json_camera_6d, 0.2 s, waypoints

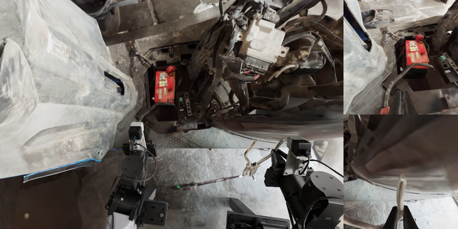R 294 109 579, 4 -58 81, 100 1 -4, 9. L -94 45 689, 6 -81 58, 100 3 -6, 5. Camera 785, -6 -16 -98
{"right": {"position": [0.294, 0.109, 0.579], "rotation": [-0.012, -0.814, -0.581, 0.999, 0.011, -0.036], "gripper": 0.009}, "left": {"position": [-0.094, 0.045, 0.689], "rotation": [-0.031, -0.579, -0.815, 0.998, 0.030, -0.060], "gripper": 0.005}}

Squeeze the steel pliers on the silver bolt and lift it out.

{"right": {"position": [0.264, 0.078, 0.544], "rotation": [-0.119, -0.688, -0.716, 0.989, -0.146, -0.024], "gripper": 0.000}, "left": {"position": [-0.094, 0.046, 0.689], "rotation": [-0.031, -0.580, -0.814, 0.998, 0.030, -0.060], "gripper": 0.006}}
